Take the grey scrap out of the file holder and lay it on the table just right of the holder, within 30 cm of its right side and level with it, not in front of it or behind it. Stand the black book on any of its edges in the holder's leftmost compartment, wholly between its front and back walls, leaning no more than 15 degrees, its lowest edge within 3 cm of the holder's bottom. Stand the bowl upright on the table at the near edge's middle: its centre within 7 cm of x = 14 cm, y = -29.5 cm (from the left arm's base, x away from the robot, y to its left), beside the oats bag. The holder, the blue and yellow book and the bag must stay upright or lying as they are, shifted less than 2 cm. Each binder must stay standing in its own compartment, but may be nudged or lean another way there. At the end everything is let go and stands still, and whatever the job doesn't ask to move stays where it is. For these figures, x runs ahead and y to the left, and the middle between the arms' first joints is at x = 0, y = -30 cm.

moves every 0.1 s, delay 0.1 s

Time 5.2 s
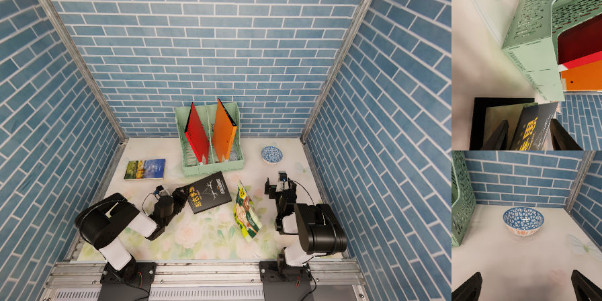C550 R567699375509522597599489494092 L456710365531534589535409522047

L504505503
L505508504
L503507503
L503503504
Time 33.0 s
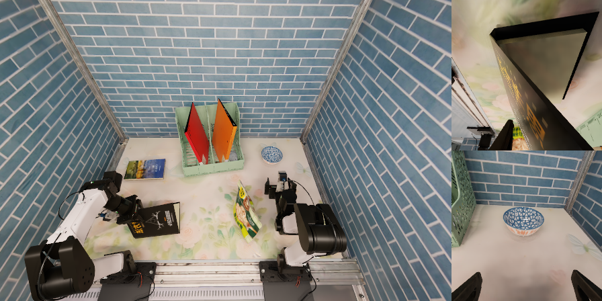C550 R567700375509522597599489494092 L417701323535594500486505599035

L502498483495502500488
L501499484495502500488
L501499483495502500493
L501498484495502500500
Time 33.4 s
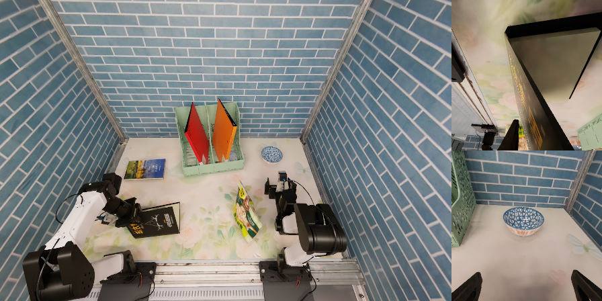C550 R567700375509522597599489494092 L418700320535593498486507599023

L501498484495502500500
L501498485495502500500
L500499488495502500477
L500500491496502500477
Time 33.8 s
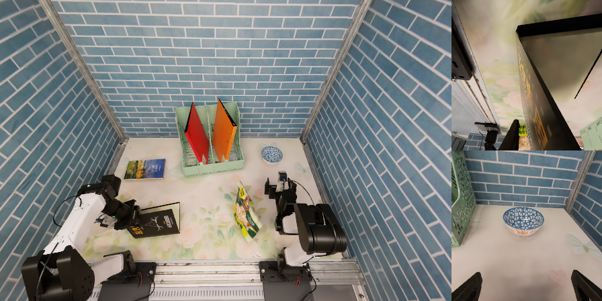C550 R567700375509522597599489494092 L418699318536593497486509599015

L500501493497502501493
L498502503
L498502503
L498502503
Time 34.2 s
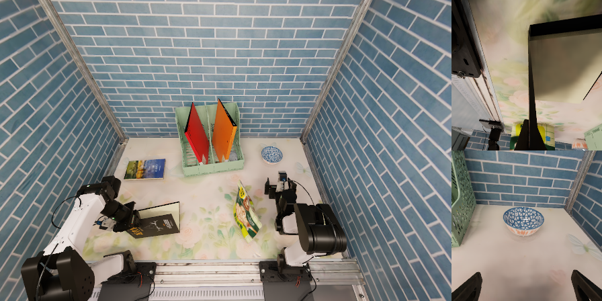C550 R567700375509522597599489494092 L419699315537593493487513598002

L498502503
L498502503
L498502503
L498502503
L498502502
L498502501
L498501501
L499501501
L499501501
L499501501
L496498503500503503499
L494495505500505506499
L489489508502510510499
L484483510503514514499
L480479511504515517499
L478477510503516519499
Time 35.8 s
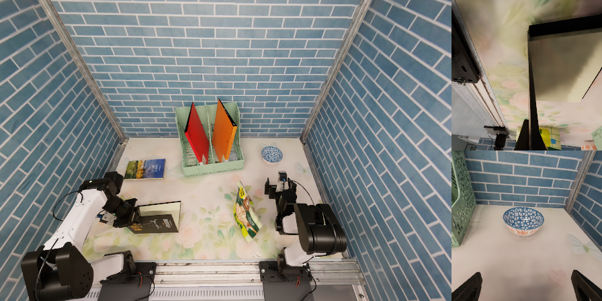C550 R567700375509522597599489494092 L417697319530595492497509600002

L479477507502516518499
L480477505501516518499
L481478503501516517499
L483479502501516517499
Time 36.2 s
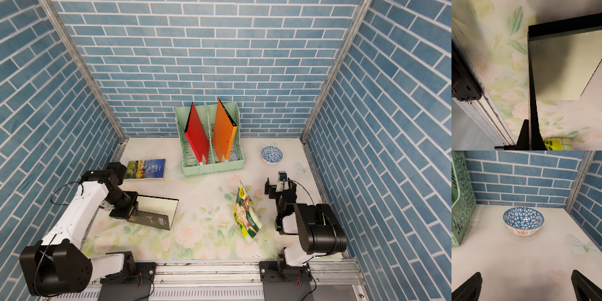C550 R567700375509522597599489494092 L412692324513599494515504599002

L484480500501517516499
L486481500501517516499
L487481500501518516499
L488482500501518516499
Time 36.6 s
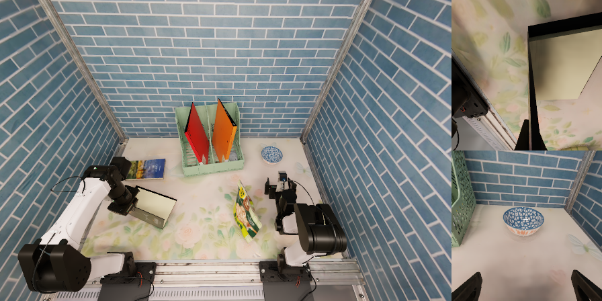C550 R567700375509522597599489494092 L409689328499600499533502594002

L489482501501518516499
L490483501501519516499
L491484501501519517499
L492484501501519517499
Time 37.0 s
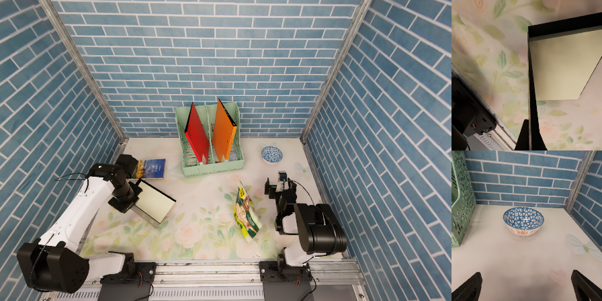C550 R567700375509522597599489494092 L409686331486599504550503586002

L493485502501519518499
L492485503502519518499
L492486504502518519499
L492487503502517520499
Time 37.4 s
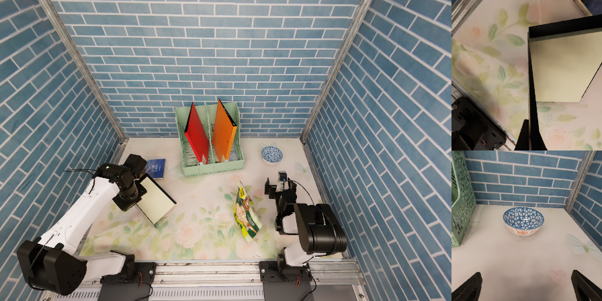C550 R567700375509522597599489494092 L409684334474596512566508575002

L492488503503517520499
L492490502503516520499
L492492502504516520499
L492492502505517520499
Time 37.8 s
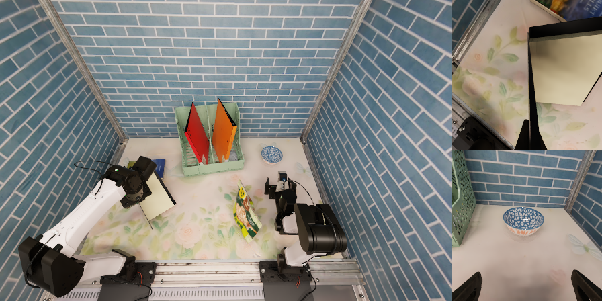C550 R567700375509522597599489494092 L411683338463590523576515563002

L493491501506517519499
L494492503507517518499
L497493504508517518499
L499494506509517518499
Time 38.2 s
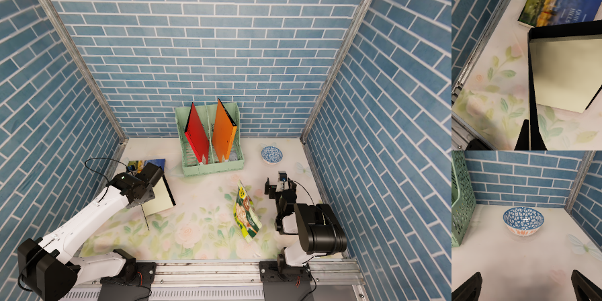C550 R567700375509522597599489494092 L412683341456581538584521551002

L503495507511517517499
L507495508511517516499
L511496508512517515499
L514498508512517513499
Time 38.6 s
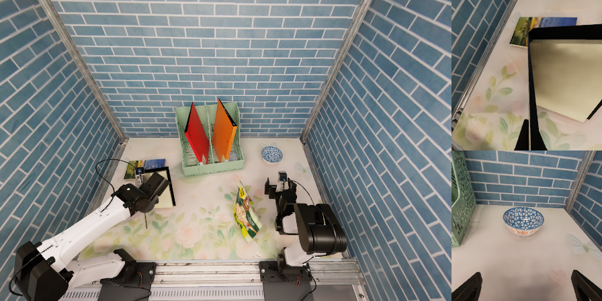C550 R567700375509522597599489494092 L415684344453569556588528539002

L517501507511517512499
L520502506510517510499
L523503505508517509499
L525505504507517507499
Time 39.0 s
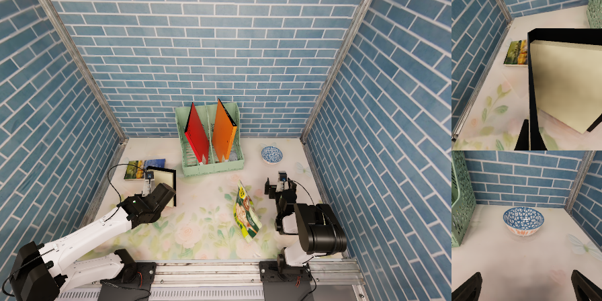C550 R567700375509522597599489494092 L420684347456554572589533530002

L527506503505517506499
L528508502505517505499
L530509502504517503499
L531510501504516502499
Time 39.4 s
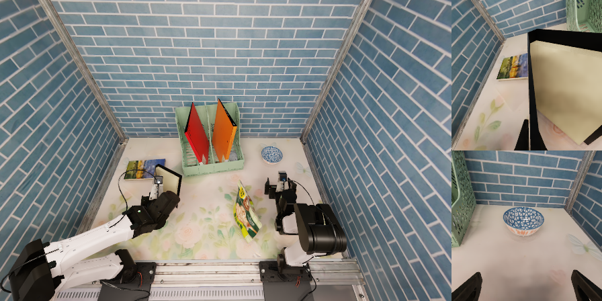C550 R567700375509522597599489494092 L426685349462541583590537522002

L532509501503516500499
L534510501502515498499
L535510501502514494499
L535509501503513491499
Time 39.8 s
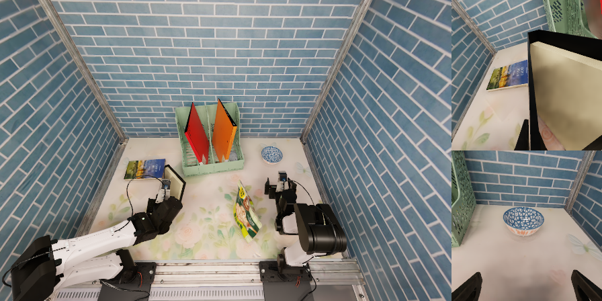C550 R567700375509522597599489494092 L434687350472535590592537514002

L527506500501510492499
L525504501502509488499
L524502501502508485499
L524502501503507484499
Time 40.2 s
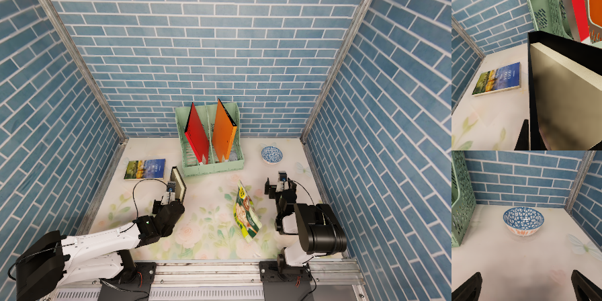C550 R567700375509522597599489494092 L440690350481533592595531509002

L524500501503506483499
L523500501503505482499
L521499501503505481499
L520498501503505480499
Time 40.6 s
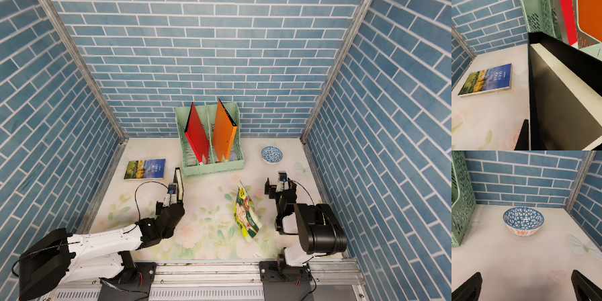C550 R567700375509522597599489494092 L444691350486531594597523507002

L521498501502505478499
L523498501502505477499
L523498501501505479499
L522498501501506482499
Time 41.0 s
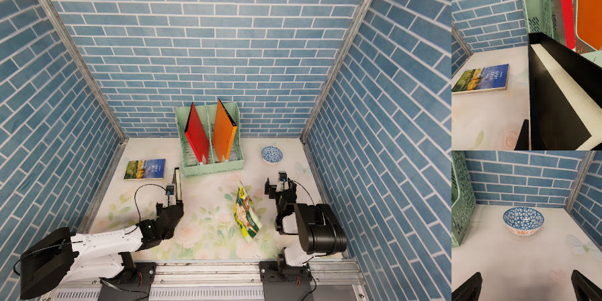C550 R567700375509522597599489494092 L444692351488529595599513509002

L520497500500506485499
L518497500499506487499
L518497500499506488499
L517497500499506489499
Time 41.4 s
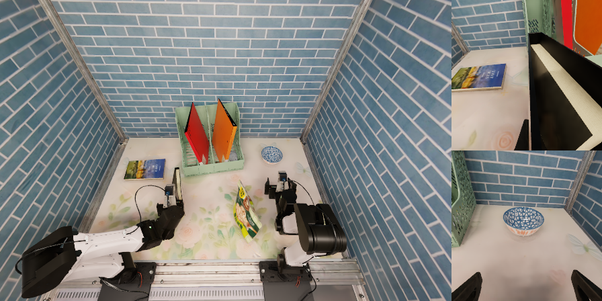C550 R567700375509522597599489494092 L445692351489529595599508509002

L516497500499506491499
L514497500499505493499
L510497500500504496499
L507497501500503498499
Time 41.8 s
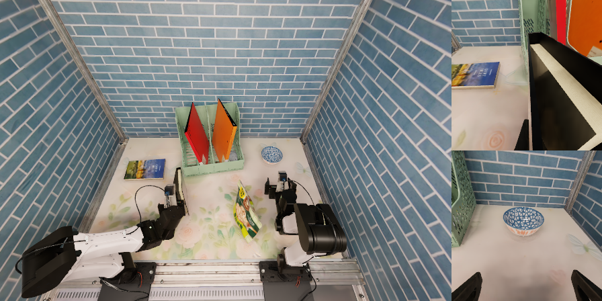C550 R567700375509522597599489494092 L448692350494530595600501506002

L505497501
L503497501
L502497501
L501497501
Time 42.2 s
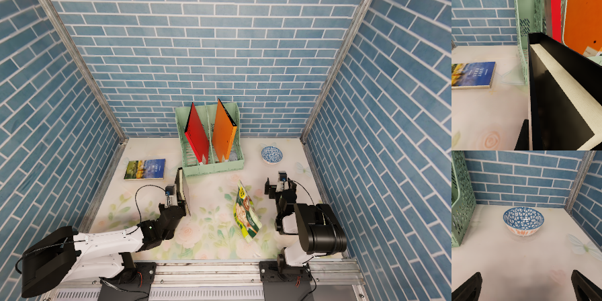C550 R567700375509522597599489494092 L449692350497530595600500503002

L499497501
L498498501
L497498501
L497498501
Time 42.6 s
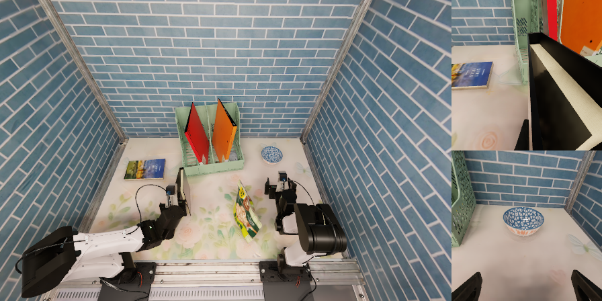C550 R567700375509522597599489494092 L450692350499531595600500501002

L497498501
L497498501
L497498501
L497498501
L498498501
L498498501
L497499500
L500481499504497498499
L502463497507495497499
L503446496510493495499
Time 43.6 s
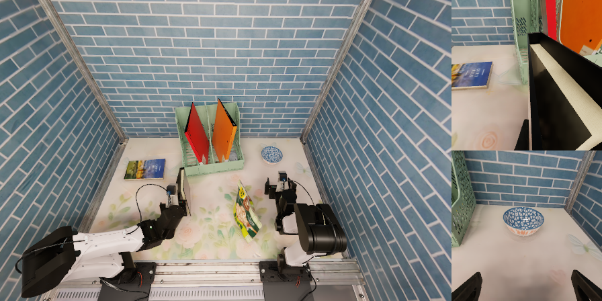C550 R567700375509522597599489494092 L451691350499531595600501501002

L500435497514491492499
L495437503514489493499
L491445507512488495499
L491455516510489497499
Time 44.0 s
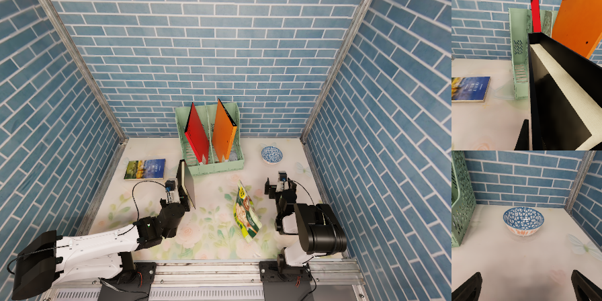C550 R567700375509522597599489494092 L455672350498520598600493504002

L492460523509491497499
L494465531508493497499
L495466536508494496499
L500472526507497495499
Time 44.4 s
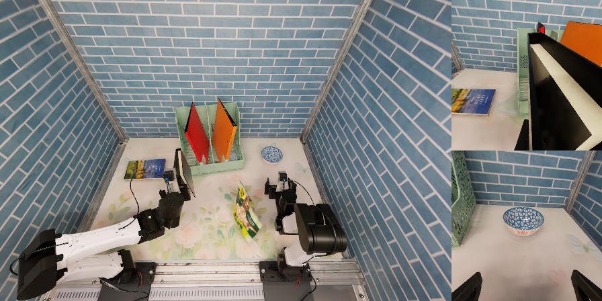C550 R567700375509522597599489494092 L454665357491516598599493510002

L503478514507500495499
L503484505506501495499
L501487503505501495499
L500489503504500495499
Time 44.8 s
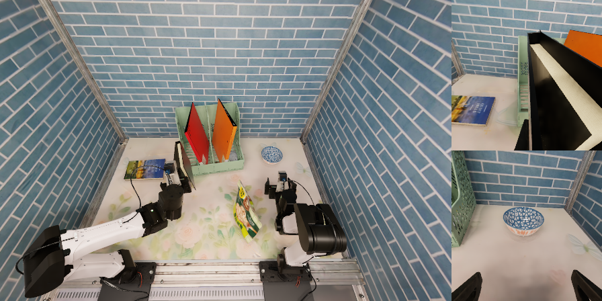C550 R567700375509522597599489494092 L454661361490513599599492511002

L499490502504500496499
L499491502503499496499
L499493502502499497499
L499496501
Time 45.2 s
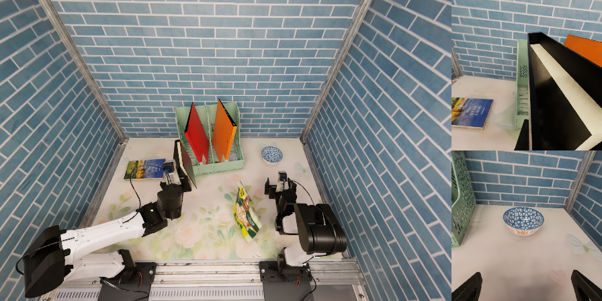C550 R567700375509522597599489494092 L454659362490511599599489511002

L499497500
L499497500
L499498500
L500498500
L500498500
hold
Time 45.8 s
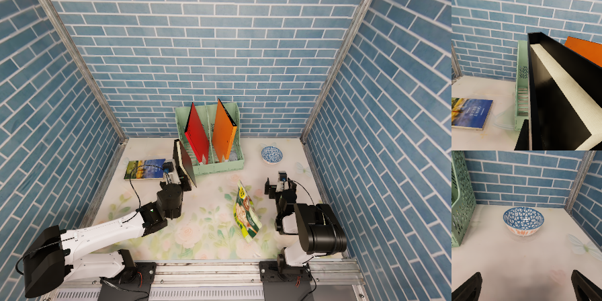C550 R567700375509522597599489494092 L454659362490510599599488511002

hold
hold
hold
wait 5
L497501514
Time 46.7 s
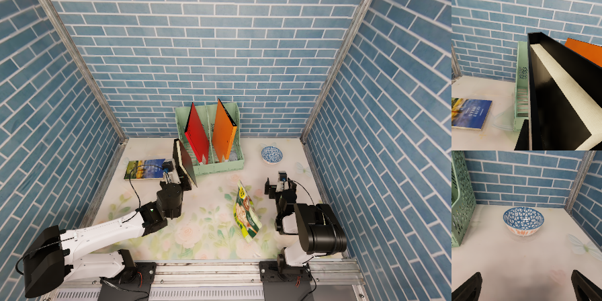C550 R567700375509522597599489494092 L454658362490510599599487511002

L495501529
L496501529
L501501532501503501499
L504499535502506500499
